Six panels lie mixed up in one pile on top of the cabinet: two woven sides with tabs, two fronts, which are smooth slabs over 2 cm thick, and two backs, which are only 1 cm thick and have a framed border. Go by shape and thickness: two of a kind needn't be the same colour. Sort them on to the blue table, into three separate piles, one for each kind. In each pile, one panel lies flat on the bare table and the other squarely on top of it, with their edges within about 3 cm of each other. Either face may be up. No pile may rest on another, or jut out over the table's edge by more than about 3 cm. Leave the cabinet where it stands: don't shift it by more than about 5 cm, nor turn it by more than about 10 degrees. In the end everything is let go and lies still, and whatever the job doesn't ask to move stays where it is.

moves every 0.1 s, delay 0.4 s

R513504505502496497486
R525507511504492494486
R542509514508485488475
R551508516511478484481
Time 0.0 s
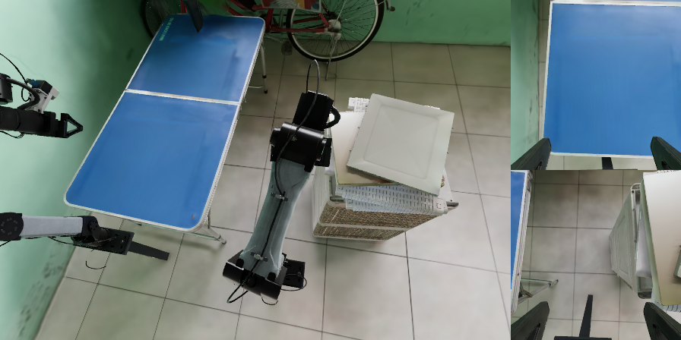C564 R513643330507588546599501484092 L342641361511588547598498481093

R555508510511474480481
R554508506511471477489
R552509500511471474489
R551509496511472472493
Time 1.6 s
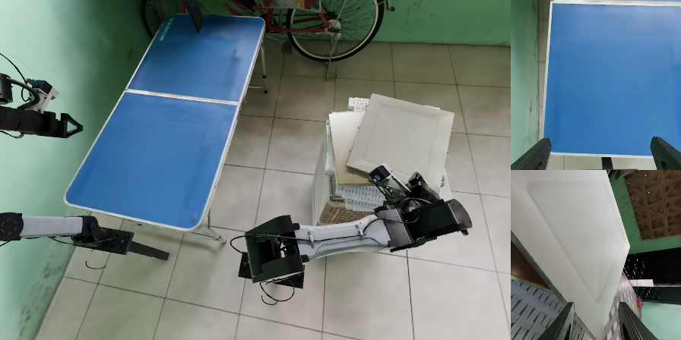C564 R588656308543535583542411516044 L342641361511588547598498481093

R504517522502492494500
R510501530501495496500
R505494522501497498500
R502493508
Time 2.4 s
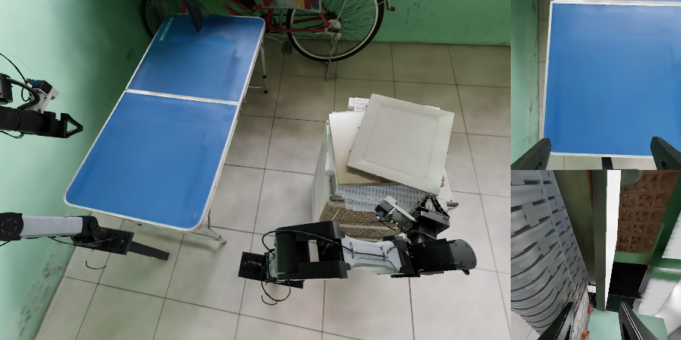C564 R597664302543519588509402517044 L342641361511588547598498481093

R501493500
R501493501
R501493501
R501494500
R501494500
R501494500
R501494500
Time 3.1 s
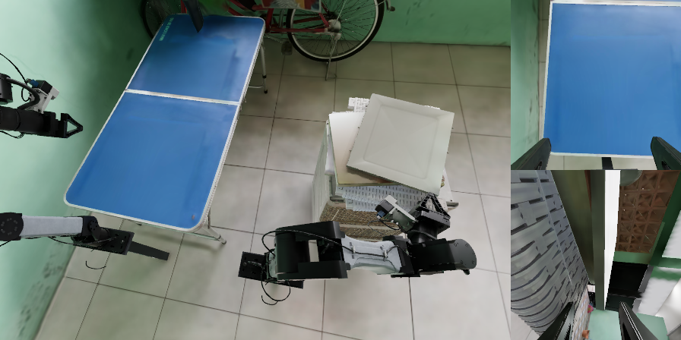C564 R597664302544519588510402517044 L342641361511588547598498481093

R501494501
R501494501
R501494500
R501494500
R501494500
R501494500
R507492510501498500500
R512490520
R514494528
R514503530500499502500
R509508517
R503509506499501503500
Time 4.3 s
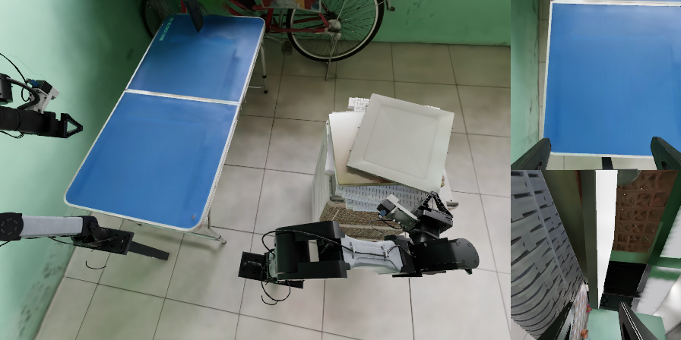C564 R599659305543517589506401516044 L342641361511588547598498481093

R501509500499501503460
R500508501500500503460
R500508501500500502481
R500508501
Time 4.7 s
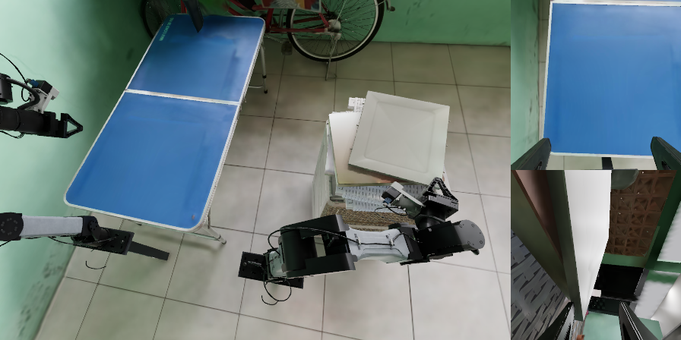C564 R601659310542517589507401516044 L342641361511588547598498481093

R500508501
R500509501
R498489500505500499500
R496470499510499495500
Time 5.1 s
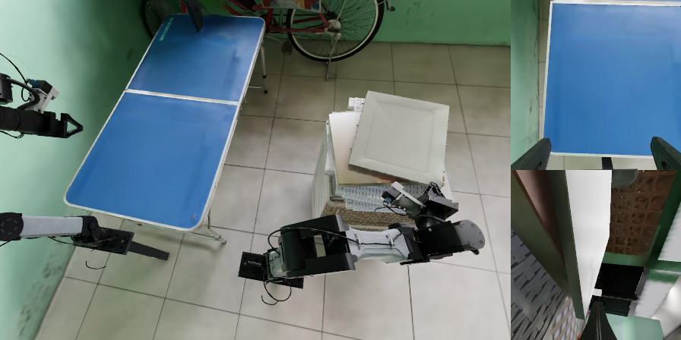C564 R601659310542517589507401516000 L342641361511588547598498481093

R493465498513499497500
R490466498514498501500
R492485500509498506500
R496503501505499510500
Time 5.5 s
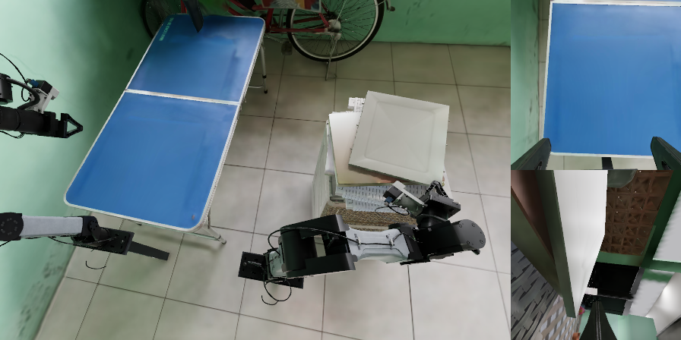C564 R603653310544510589498401512000 L342641361511588547598498481093

R498509501502499508500
R498508501501499506500
R498508500500499504500
R498508500500499504500
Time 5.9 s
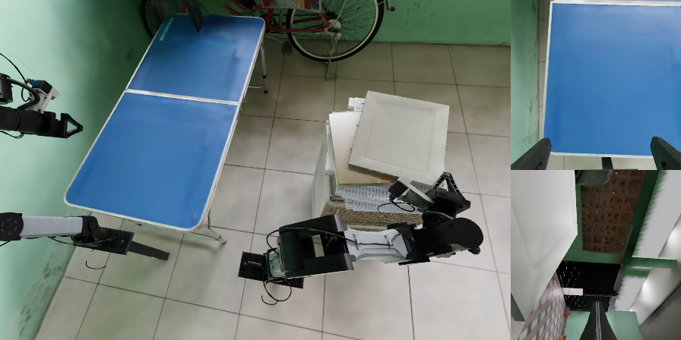C564 R602645311543499590497400501000 L342641361511588547598498481093

R498508500500499503500
R498508500500499503500
R498508500500499503500
R498508501
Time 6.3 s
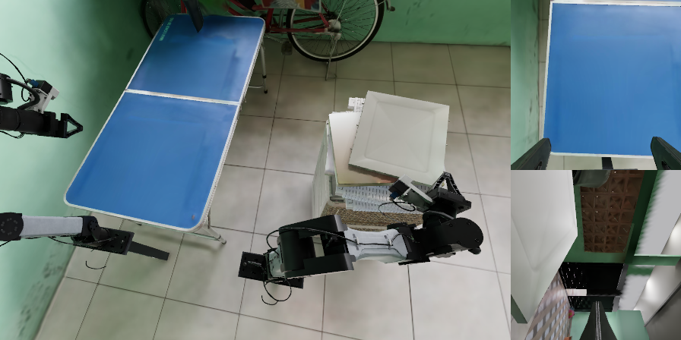C564 R602645311543500590499400500000 L342641361511588547598498481093

R498508501
R498508500
R498508500
R498508500
R498508500
R502508517497500503500
R506509533494500504500
R506504556489501503500
R508500570486503500500
R504502576484505499500
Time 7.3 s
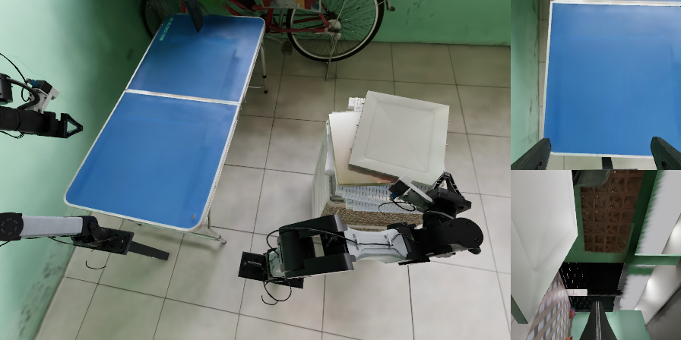C564 R602647311543501590503400500000 L342641361511588547598498481093

R502505577483507499500
R496509574483509500500
R491509572484509500500
R483510568484510501500
